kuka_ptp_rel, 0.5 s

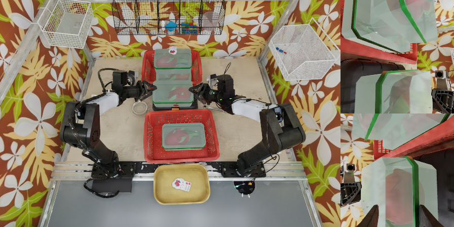R joints 19 88 43 15 -34 58, 357 -82 144, 49 76 -42, -2 -48 -88, 49. L joints -8 91 49 2 48 -45, 369 125 145, 40 -81 -44, -1 -48 88, 48. Camera -185 27 887, 49 1 -87, 0 -100 -1

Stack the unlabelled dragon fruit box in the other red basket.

R: PTP_REL {A1 -0.23, A2 -9.03, A3 10.18, A4 -19.58, A5 -0.19, A6 -0.21}
R: GRIP(43.7)
L: PTP_REL {A1 -0.21, A2 -8.01, A3 9.96, A4 -17.90, A5 -0.07, A6 -0.69}
L: GRIP(43.3)
